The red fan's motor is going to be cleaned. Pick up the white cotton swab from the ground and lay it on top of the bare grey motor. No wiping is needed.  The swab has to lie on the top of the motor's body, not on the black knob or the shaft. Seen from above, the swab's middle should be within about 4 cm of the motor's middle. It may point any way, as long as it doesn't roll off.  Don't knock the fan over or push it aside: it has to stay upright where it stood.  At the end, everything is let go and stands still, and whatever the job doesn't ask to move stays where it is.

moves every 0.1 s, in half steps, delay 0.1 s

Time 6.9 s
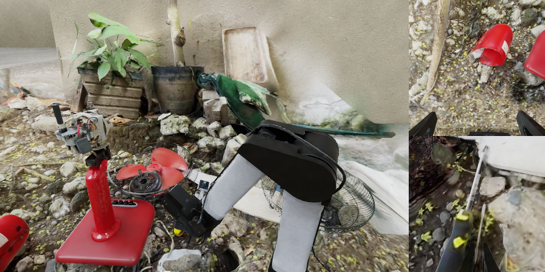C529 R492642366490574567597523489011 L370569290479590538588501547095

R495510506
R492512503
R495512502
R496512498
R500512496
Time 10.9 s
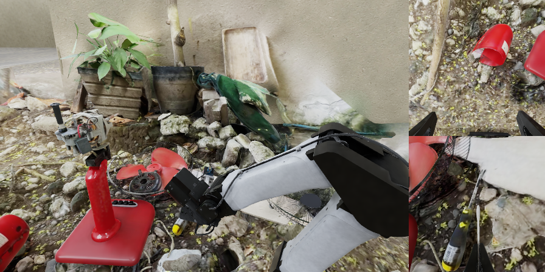C529 R495623362484573567597523498001 L370569290479590538588501547095

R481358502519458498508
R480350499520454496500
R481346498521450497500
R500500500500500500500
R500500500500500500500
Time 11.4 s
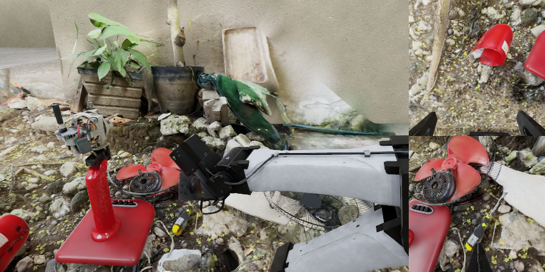C529 R491603362469569566595522522000 L370569290479590538588501547095

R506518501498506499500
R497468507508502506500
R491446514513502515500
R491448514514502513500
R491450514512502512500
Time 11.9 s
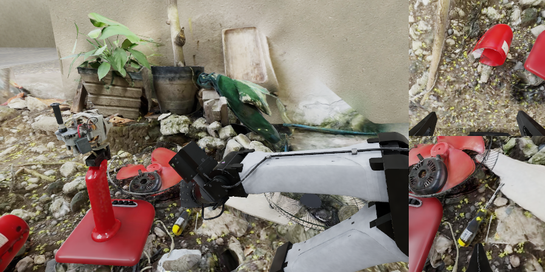C529 R493610360474574562597517520000 L370569290479590538588501547095

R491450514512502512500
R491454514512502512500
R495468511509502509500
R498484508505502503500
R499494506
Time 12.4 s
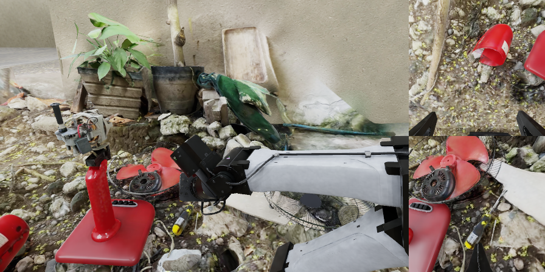C529 R492605361470570564595522520000 L370569290479590538588501547095

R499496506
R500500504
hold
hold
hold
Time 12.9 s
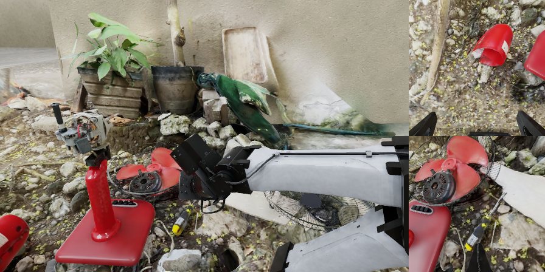C529 R492604362470569566596522520000 L370569290479590538588501547095

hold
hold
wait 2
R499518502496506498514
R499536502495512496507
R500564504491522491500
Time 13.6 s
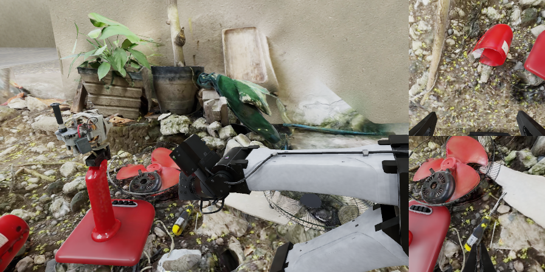C529 R491605362472570566596520519007 L370569290479590538588501547095

R502582505490528489500
R504568502491524491505
R507570503493526492510
R508568506494526495508
R509566504494522495500
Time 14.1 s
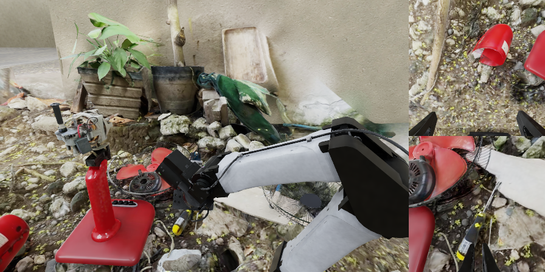C529 R490618364486575564599514506012 L370569290479590538588501547095

R509562504495518496500
R511550505498514499500
R513550506497512496500
R516548503496512494500
R515538501498510495500
